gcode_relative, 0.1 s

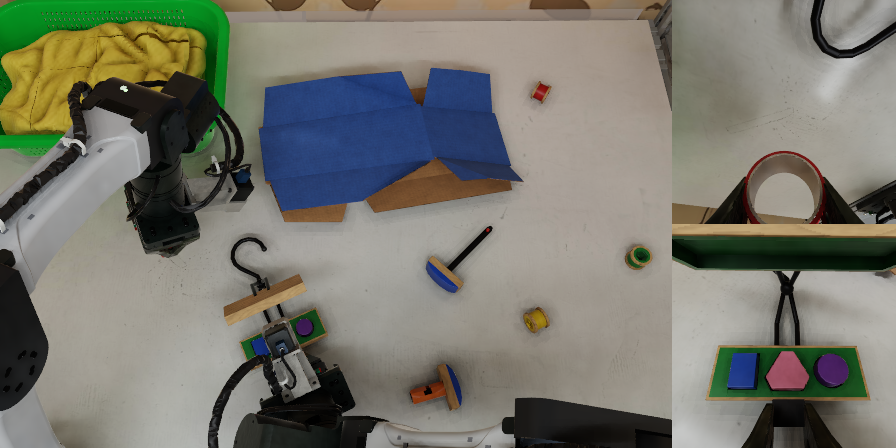R 166 35 30, 72 29 -63, 41 -91 5, 22. L 319 202 93, -10 18 -98, -91 -40 2, 48. Camera 14 -27 834, 40 1 -92, 0 -100 -1

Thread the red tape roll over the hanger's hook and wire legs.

T1 G91 G1 X-3.0 Y1.0 Z0.4 A-0.1 B0.2 C1.3 S0.0
T2 G91 G1 X-6.8 Y-12.5 Z-0.9 A-0.2 B-0.2 C-0.9 S5.5
